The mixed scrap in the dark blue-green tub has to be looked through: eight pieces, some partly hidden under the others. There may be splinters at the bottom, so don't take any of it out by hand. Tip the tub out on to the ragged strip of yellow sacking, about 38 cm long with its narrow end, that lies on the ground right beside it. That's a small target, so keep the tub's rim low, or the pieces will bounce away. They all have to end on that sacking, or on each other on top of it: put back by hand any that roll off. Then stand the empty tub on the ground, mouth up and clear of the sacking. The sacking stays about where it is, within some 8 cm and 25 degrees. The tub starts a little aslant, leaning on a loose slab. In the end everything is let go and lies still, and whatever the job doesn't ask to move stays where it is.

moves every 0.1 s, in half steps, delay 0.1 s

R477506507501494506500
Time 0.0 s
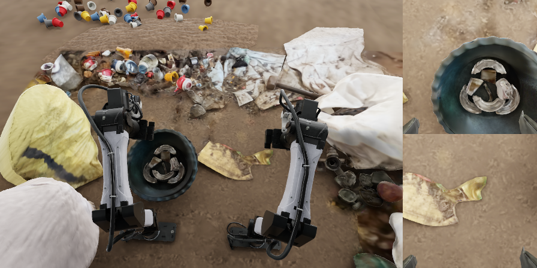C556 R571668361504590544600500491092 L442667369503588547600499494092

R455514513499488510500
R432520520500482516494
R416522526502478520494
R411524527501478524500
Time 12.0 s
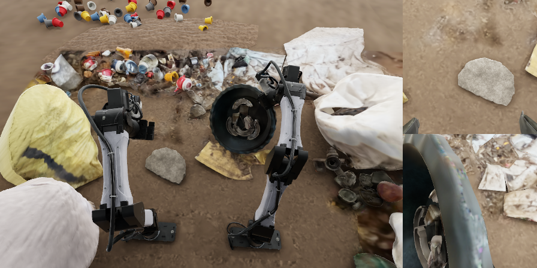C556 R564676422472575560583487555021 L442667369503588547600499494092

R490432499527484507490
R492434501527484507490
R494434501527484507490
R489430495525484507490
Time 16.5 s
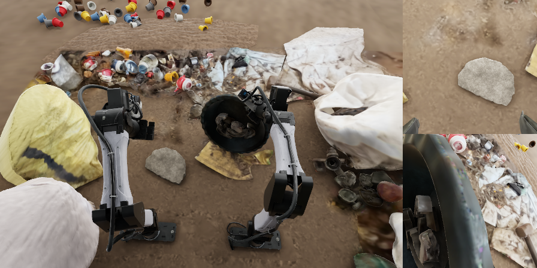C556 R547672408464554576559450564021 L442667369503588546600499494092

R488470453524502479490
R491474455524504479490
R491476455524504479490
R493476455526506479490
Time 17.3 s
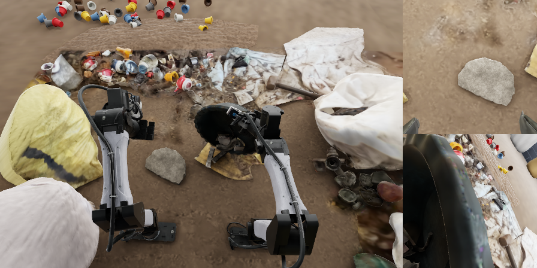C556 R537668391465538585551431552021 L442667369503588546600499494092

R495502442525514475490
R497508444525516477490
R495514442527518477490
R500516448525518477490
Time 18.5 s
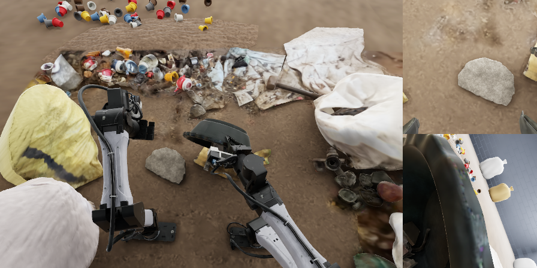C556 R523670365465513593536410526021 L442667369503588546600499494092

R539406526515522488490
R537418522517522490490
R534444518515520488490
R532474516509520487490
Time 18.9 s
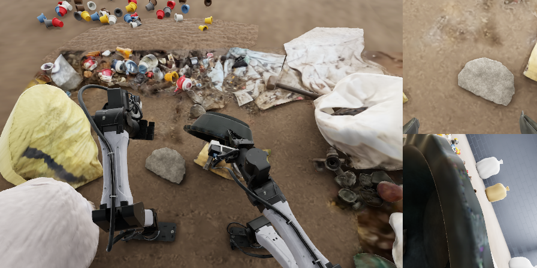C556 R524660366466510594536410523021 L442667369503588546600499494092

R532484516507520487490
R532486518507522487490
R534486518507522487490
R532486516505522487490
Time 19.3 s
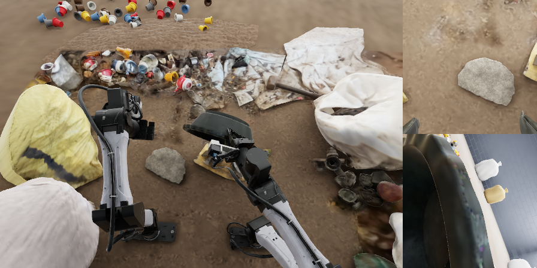C556 R523659366466509593535409522021 L442667369503588546600499494092

R532488512505520491490
R527492509503516494490
R519502506500512496490
R513502505500508498490
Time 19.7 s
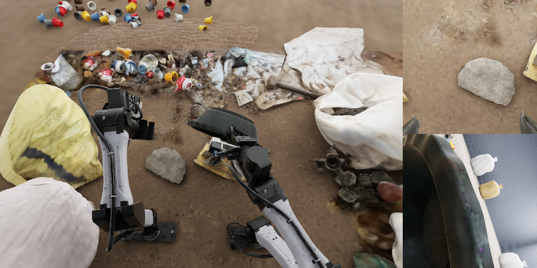C556 R526657367472508596533407517021 L442667369503588546600499494092

R506502501
hold
hold
hold
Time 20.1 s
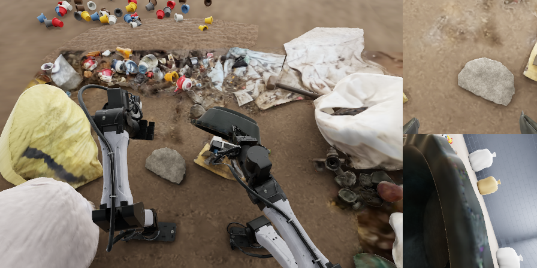C556 R528657368475508596532407516021 L442667369503588546600499494092

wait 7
R494492521496502502490
R491482539494506503490
R487468560493510505490
R488460568491514507490
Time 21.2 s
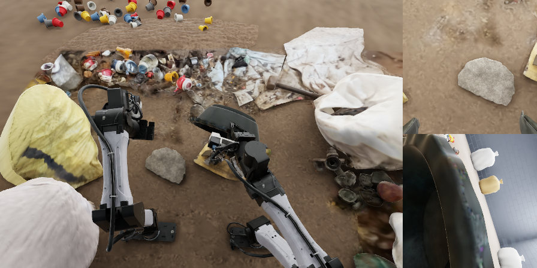C556 R526656372476511596532407519021 L442667369503588546600499494092

R488454572489516509490
R496466549493514509490
R489460558488518514490
R479450575478522519490
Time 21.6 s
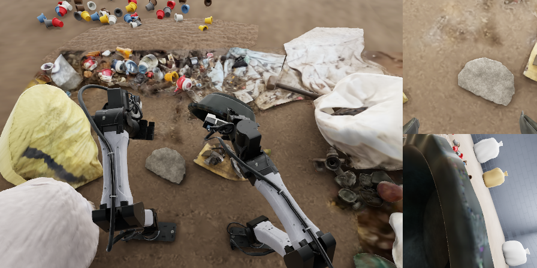C556 R524650383481517597535409523021 L442667369503588546600499494092

R468446586475526525490
R465452579474526531490
R479470545483522526490
R482482538485522528490
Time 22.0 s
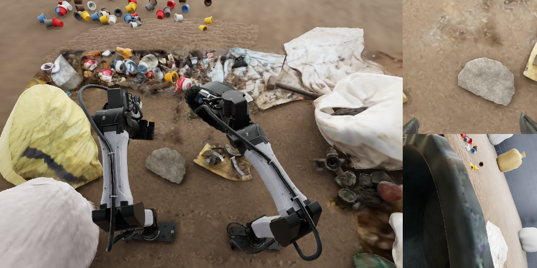C556 R518644396489532594545417533021 L442667369503588546600499494092

R480494537479524529490
R475508543472526532490
R469520544470526536490
R470534536470526538490
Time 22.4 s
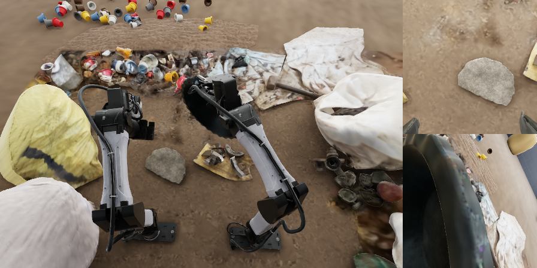C556 R515642402494544589557428540021 L442667369503588546600499494092

R472538532472528540490
R471546526473528542490
R470552522473526542490
R466562520471524544490
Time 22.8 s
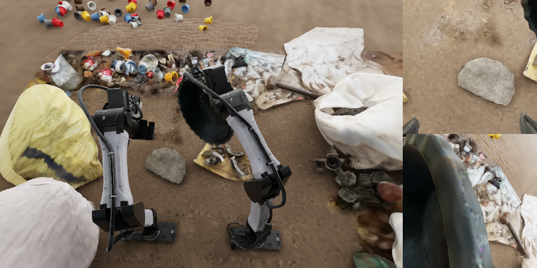C556 R511648408496557582573445541021 L442667369503588546600499494092

R466570518469522544490
R466576518469522546490
R464582516469522546490
R466582516469522548490
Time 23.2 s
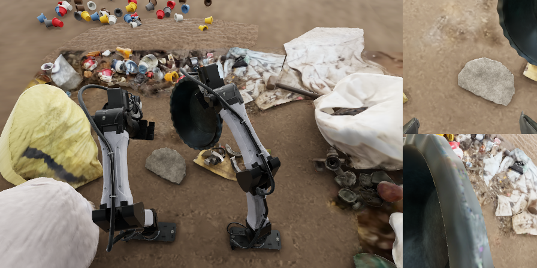C556 R507656410493566574584464541021 L442667369503588546600499494092

R470582516467524548490
R470584518465524548490
R464588522465522548490
R457588525466522550490
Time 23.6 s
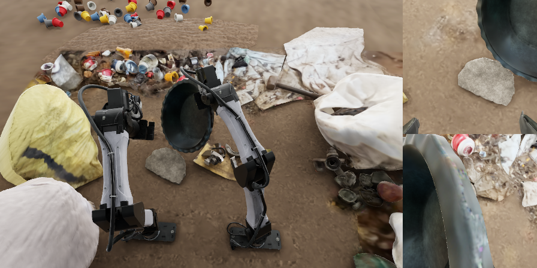C556 R502667414485574566594489534021 L442667369503588546600499494092

R452582524468520552490
R448580522466520552490
R446584522464518553490
R444594523462516553490
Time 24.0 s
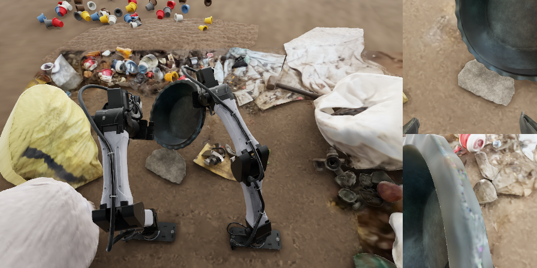C556 R496676420474576560596514525021 L442667369503588546600499494092

R441592525466516552490
R455570509471512542490
R456580501468510538490
R452594504466510538490
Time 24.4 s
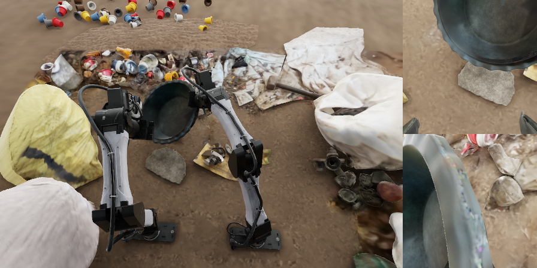C556 R489684426463573557592535516021 L442667369503588546600499494092

R451600508466510538490
R452614502464508536490
R452618500466506534490
R452618500466506534490
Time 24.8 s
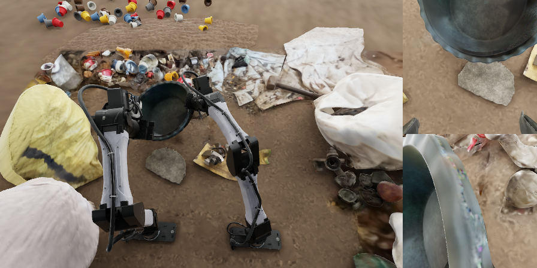C556 R483694431454569555586549510021 L442667369503588546600499494092

R463594490469504528490
R464594486471502524490
R464588484475500523490
R462586486477500523490
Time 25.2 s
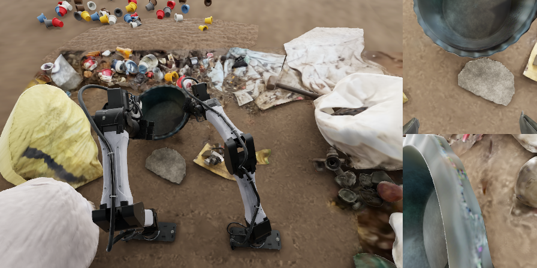C556 R479705434449567554581558504021 L442667369503588546600499494092

R465590480472498519490
R469586477474498517490
R473576477476498515490
R477564475478498515490
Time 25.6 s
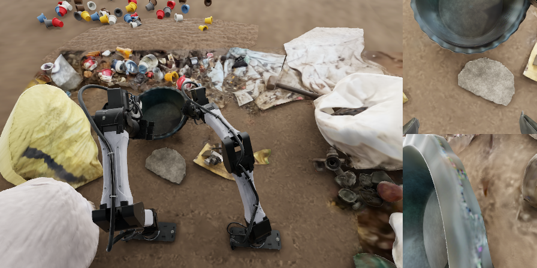C556 R477712437446565554577563501021 L442667369503588546600499494092

R477556475479496513490
R477554475479496513490
R479556474479496513490
R479556474481496512490
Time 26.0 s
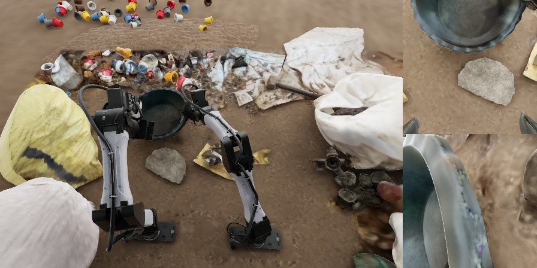C556 R476716438445564553576565499021 L442667369503588546600499494092

R479556472481494510490
R480552470481494508490
R480548470481494508490
R480542470481494508490
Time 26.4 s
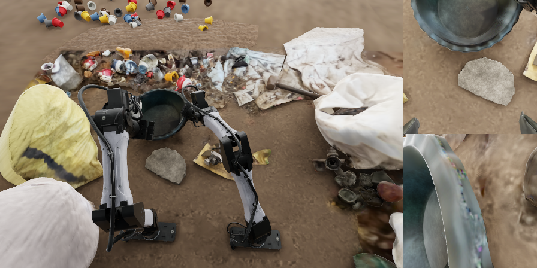C556 R476718438445564553575566498021 L442667369503588546600499494092

R482538470481494508490
R480538470483494508490
R480536470483494508490
R483534472485494508490
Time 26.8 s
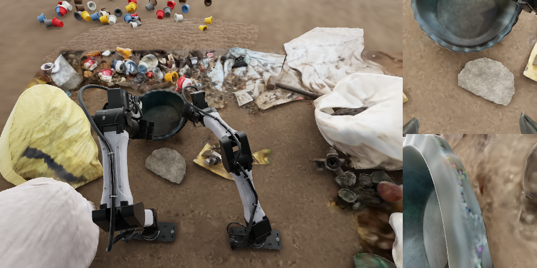C556 R475719437444564552574567497021 L442667369503588546600499494092

R485524480489496505490
R490516485494496503490
R493512491
R497510494
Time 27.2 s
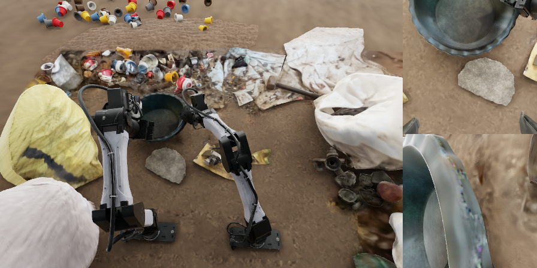C556 R474722435441564548572570495021 L442667369503588546600499494092

R499508494
R500508496
R500508496
R500506496
R500506496
R500506496
R500506496
R500506496
R500506496
R500506496
R500506496
R500506498
R500506498
R502504498
hold
R500502498
R500502498498500498540
R500502498498500498540
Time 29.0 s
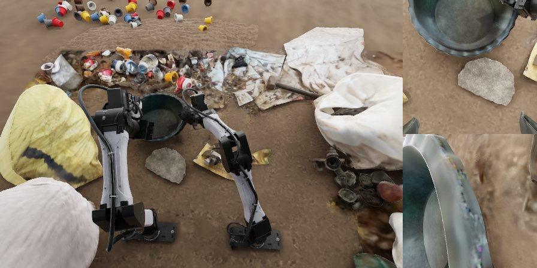C556 R473722434440565547571570495025 L442667369503588546600499494092

R501496506502502500540
R515492520506506499524
R523494523506508497517
R518496520504508498506
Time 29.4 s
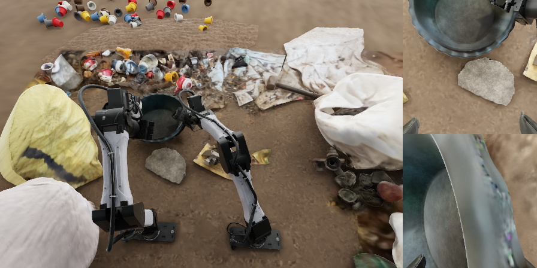C556 R470723431438565544571570496078 L442667369503588546600499494092

R518496520504506498500
R516496518504506500500
R514494516504506500500
R522488497
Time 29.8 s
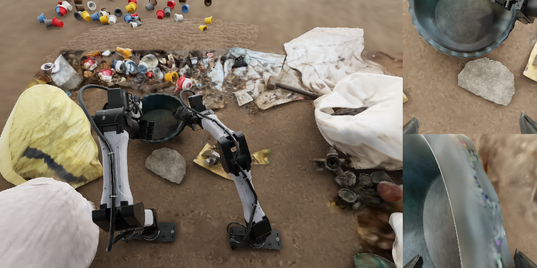C556 R471723433439565545572570496081 L442667369503588546600499494092

R530484478
R549474458498500500492
R560446449502498502492
R557422453509498505495
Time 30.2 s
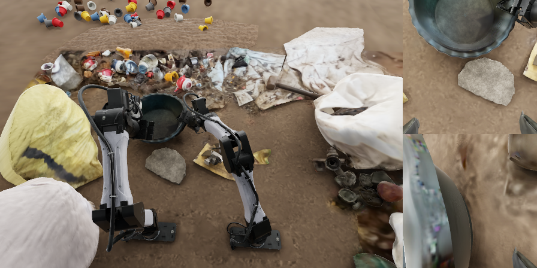C556 R478727430442568545573568492076 L442667369503588546600499494092

R552418449510486499494
R553432441505476491495
R553446437504464481494
R551448440508458479500
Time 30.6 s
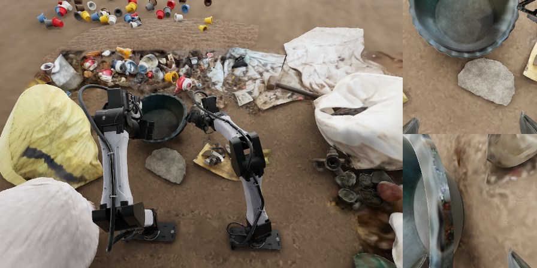C556 R488718423444571543576564494068 L442667369503588546600499494092

R548442446512454478493
R547430454516450480495
R546420462520450482493
R547414468524448483495
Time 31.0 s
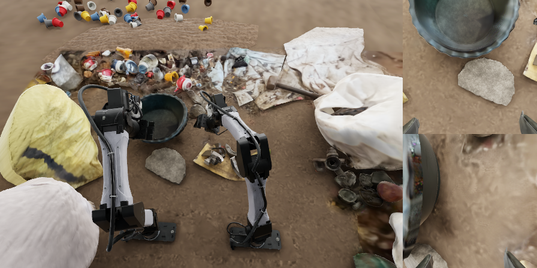C556 R499718413448581528585552507061 L442667369503588546600499494092

R548420466524448481494
R548428464522448481500
R550438462520450480494
R554444461520450480495
